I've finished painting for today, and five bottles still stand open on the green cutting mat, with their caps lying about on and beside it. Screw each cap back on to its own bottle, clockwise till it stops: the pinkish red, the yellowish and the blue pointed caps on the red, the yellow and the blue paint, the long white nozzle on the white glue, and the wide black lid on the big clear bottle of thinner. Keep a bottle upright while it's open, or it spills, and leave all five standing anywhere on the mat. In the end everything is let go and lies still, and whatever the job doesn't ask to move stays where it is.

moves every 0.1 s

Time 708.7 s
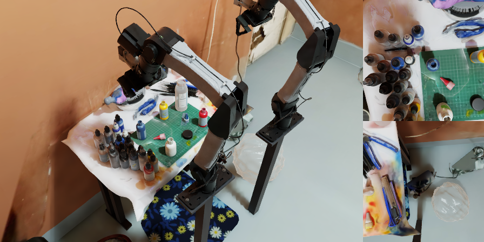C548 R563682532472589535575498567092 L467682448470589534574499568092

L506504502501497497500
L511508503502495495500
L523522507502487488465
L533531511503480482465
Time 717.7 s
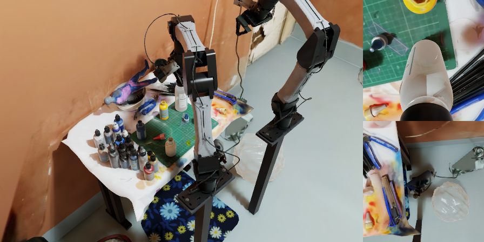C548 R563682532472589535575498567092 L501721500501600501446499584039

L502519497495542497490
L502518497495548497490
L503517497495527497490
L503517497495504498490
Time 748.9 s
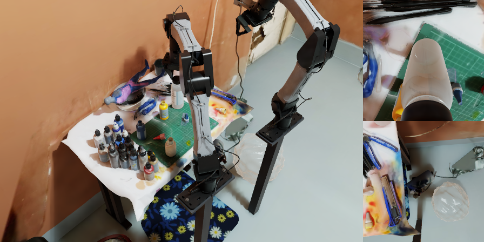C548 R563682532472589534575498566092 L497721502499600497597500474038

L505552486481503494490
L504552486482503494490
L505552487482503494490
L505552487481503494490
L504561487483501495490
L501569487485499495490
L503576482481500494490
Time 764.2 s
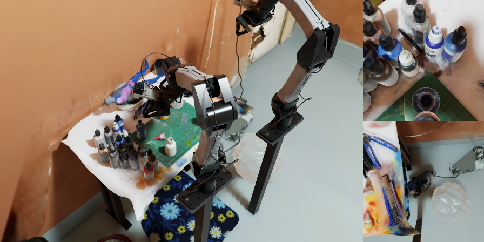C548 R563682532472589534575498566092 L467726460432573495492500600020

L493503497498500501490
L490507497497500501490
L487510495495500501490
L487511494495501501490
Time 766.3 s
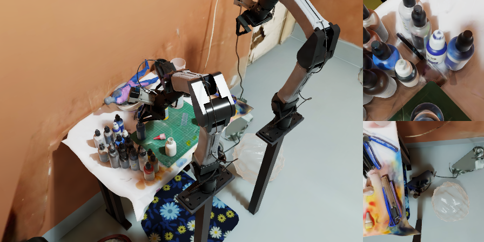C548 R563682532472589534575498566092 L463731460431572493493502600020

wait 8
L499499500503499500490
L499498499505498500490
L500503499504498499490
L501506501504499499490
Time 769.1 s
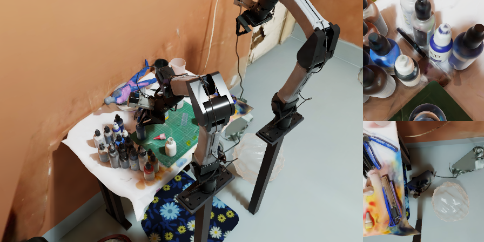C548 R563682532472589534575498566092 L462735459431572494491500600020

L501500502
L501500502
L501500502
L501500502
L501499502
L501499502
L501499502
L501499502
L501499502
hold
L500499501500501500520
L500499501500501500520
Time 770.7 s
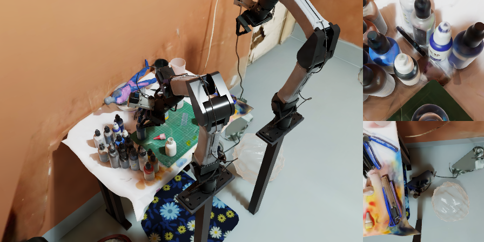C548 R563682532472589534575498566092 L462735459431572494491500600038

L496493504502501494500
L493488507503501489500
L491486510505502478500
L492490510506502469500
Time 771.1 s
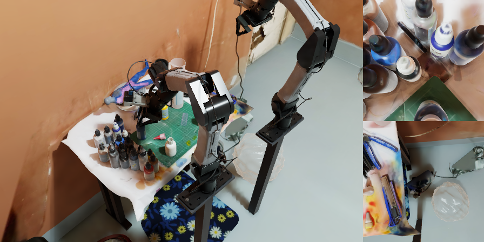C548 R563682532472589534575498566092 L461733459440580493491501600038

L496498509507503462500
L500502512509504459500
L503502514512499461500
L504500515514493464500
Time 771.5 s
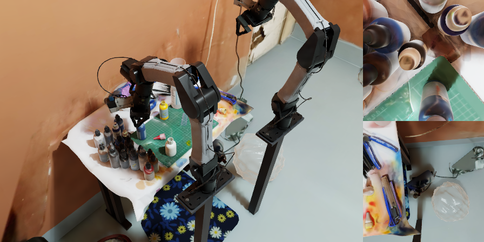C548 R563682532472589534575498566092 L460733457478597494488504599038

L504498515515475476500
L502496514514458487500
L502494511510442493500
L499493507507432496500
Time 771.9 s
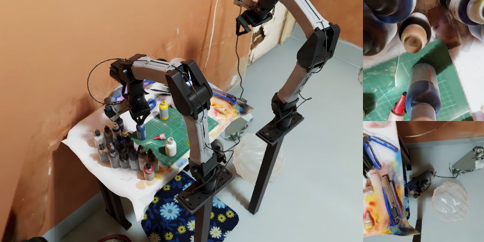C548 R563682532472589534575498566092 L461733460498600502452497587038

L497494504505437497500
L496496502504445498500
L500501499501463497500
L504505497499478496500
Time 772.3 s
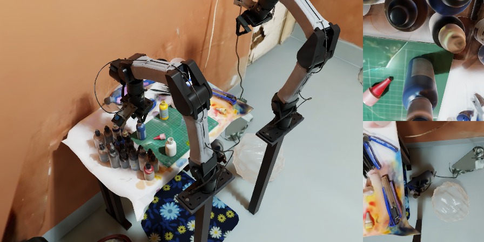C548 R563682532472589534575498566092 L461733460498600503417497556038

L504505497499488497500
L503505497499493497500
L503505497499496497500
L503505497499497497500
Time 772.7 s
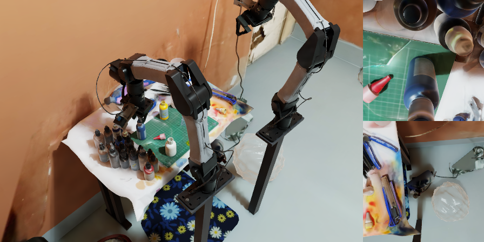C548 R563682532472589534575498566092 L461733460498600503414497551038

L503505497499497497500
L503505497499497497500
L503505497499497497500
L503505497499497497500
L503505497499498497500
L503504497499498498500
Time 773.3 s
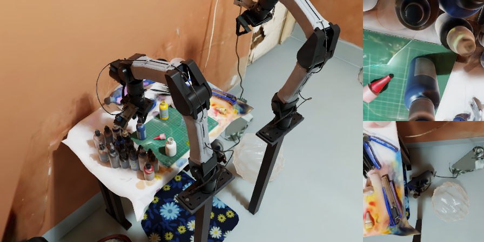C548 R563682532472589534575498566092 L462733460499600503414498550038

L502503497
L502504497
L502503497
L502503497
L502503497
L502503497
L502503497
L502503498
L501502498
L501502499
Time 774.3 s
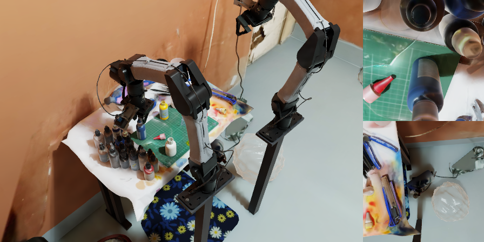C548 R563682532472589534575498566092 L462734460500600502413499550038

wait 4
L500502500
L500504500500499499500
L500505500
L500505501
L500503501
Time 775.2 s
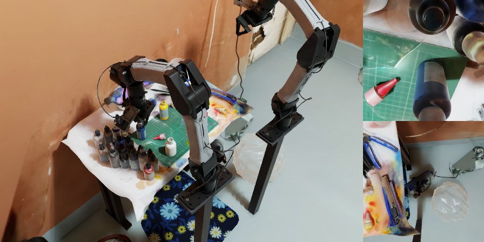C548 R563682532472589534575498566092 L463736459502600501413501549038

L499501501
L498500502
L498500502
L498500502
L498500502
L498500502
L497500502
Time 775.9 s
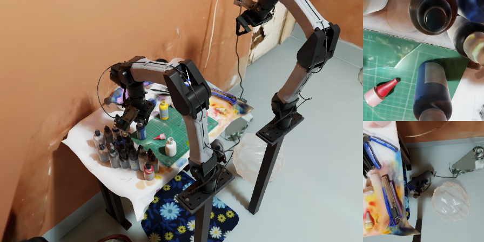C548 R563682532472589534575498566092 L463736459502600501413501549038

L498500501
hold
hold
L499499501501501500471
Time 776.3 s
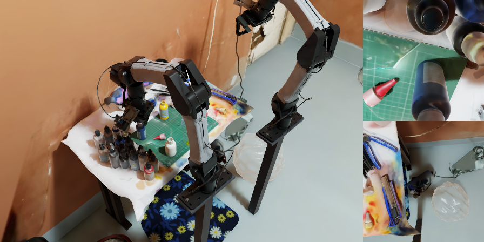C548 R563682532472589534575498566092 L463736459502600502413501549030

L499499501501501500471
L500500501500501500486
L500500501500501501489
L500500501500501501489
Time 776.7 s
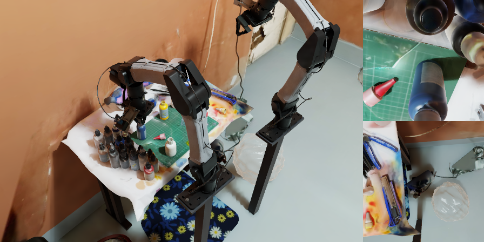C548 R563682532472589534575498566092 L463736459502600502412501548020

L500499500500501500489
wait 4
L502507499499501499490
L504515497497501498490
L507520494495501496490
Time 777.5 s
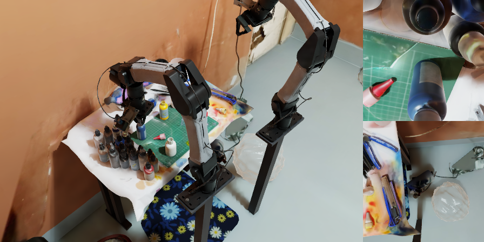C548 R563682532472589534575498566092 L463736459501600502412500548020

L510524491494501494490
L510523491494523494490
L510523491495545493490
L510523492495563493490
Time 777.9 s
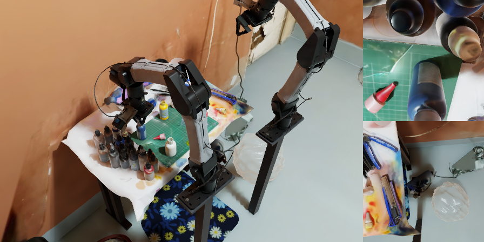C548 R563682532472589534575498566092 L463736460502600502425500566020

L510523492496573493490
L509523492495545494490
L508523492494516495490
L507523492493501495490
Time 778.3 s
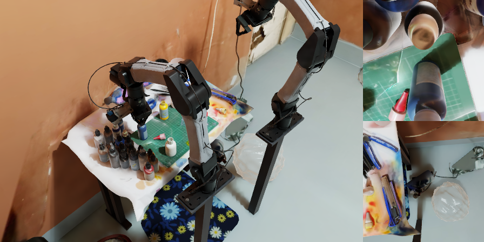C548 R563682532472589534575498566092 L464736460504600502456500590020

L507523492493499495490
L507523492494521495490
L506523492495542495490
L506523493496560495490
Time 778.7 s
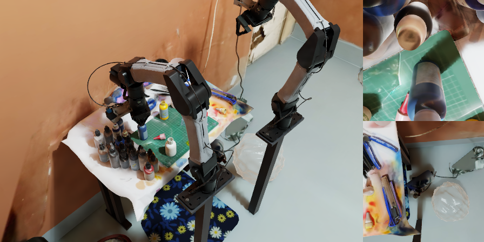C548 R563682532472589534575498566092 L464736460504600502474499597020

L506523493496570495490
L506523494496575495490
L506523494497578495490
L507523495497579494490
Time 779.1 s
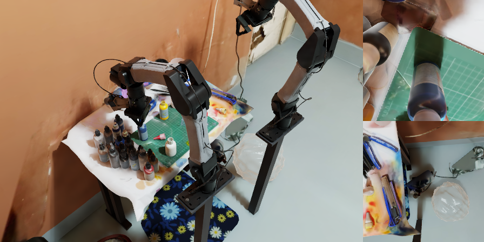C548 R563682532472589534575498566092 L464736459504600499541499591020

L507523496497580494490
L507523497498580494490
L508523498498580493490
L509523499498580493490
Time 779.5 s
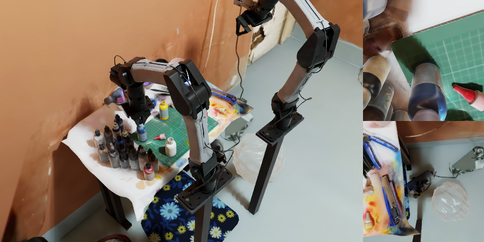C548 R563682532472589534575498566092 L464736458502600496588500548020

L510523499499580492490
L514530496497565489490
L519536493495551486490
L525542490493539483490
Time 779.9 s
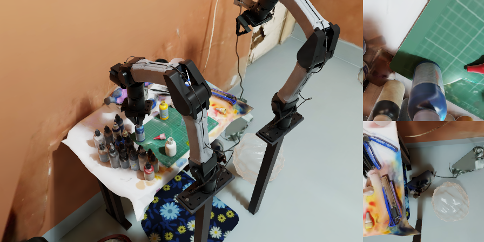C548 R563682532472589534575498566092 L462736457498600495598501481020

L529548486491533480490
L529545486491531481490
L530544486491530481490
L530544486491529481490
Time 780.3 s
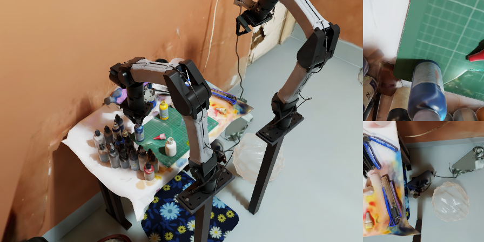C548 R563682532472589534575498566092 L462736457497600496591501458020

L530544486491528481490
L530544486491528481490
L530544485491528481490
L530544484491528481490
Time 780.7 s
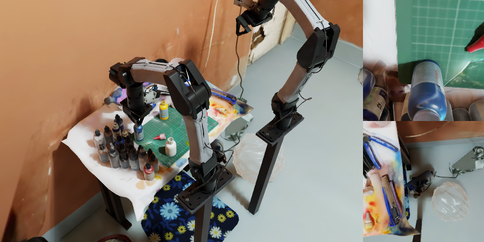C548 R563682532472589534575498566092 L461736458495600497576501435020

L531544484490528481490
L532544483490521481490
L532544483489514481490
L532544482488509481490
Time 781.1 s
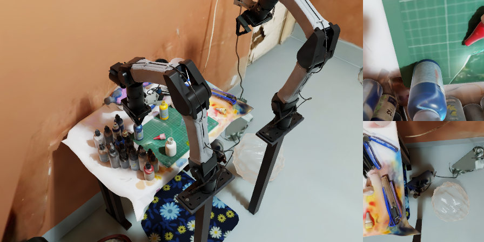C548 R563682532472589534575498566092 L461736458495600498564502423020

L532544482488506482490
L532544482488505482490
L532544482488504482490
L532544481488504482490
L532543481488504482490
L519531486491502486490
L507518491495500489490
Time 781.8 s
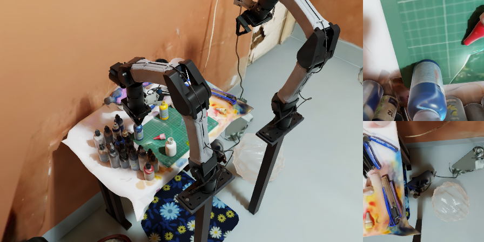C548 R563682532472589534575498566092 L461736458496600498563501422020

L503506497498500493490
L500498500501500497490
L501499500500500498519
L501500500500500498519
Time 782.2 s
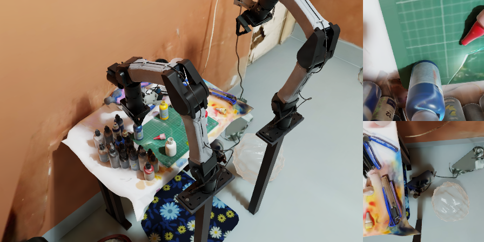C548 R563682532472589534575498566092 L461736458499600497563499422031

L500500501500500499513
L499498502
L499497502
L499497502
L496493506503490501500
L492488509504480503500
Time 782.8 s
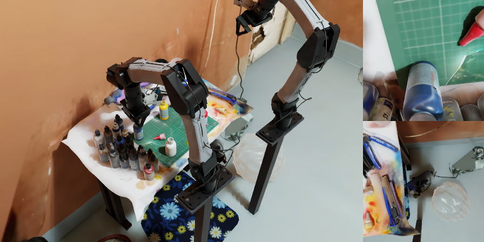C548 R563682532472589534575498566092 L461737458499600497566498425038

L492486509505462503500
L492484508505448503500
L494485506505438501500
L495486506505434501500
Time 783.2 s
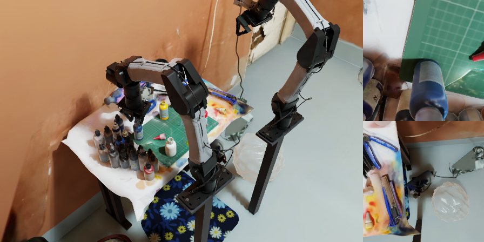C548 R563682532472589534575498566092 L460736459499600498593500462038

L495486506505431501500
L496486506505430501500
L496486506505439501500
L496486506505449501500
